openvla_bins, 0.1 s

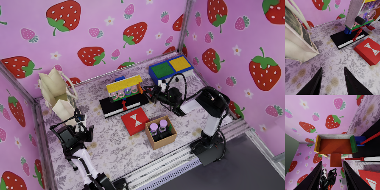R 19 -29 1118, -89 -39 24, -1 55 84, 49. L -297 173 1016, 8 -36 93, 100 7 -6, 52. Camera 1096, -1 -56 -83

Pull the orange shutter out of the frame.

127 127 130 129 129 128 130 128 128 128 128 128 128 140
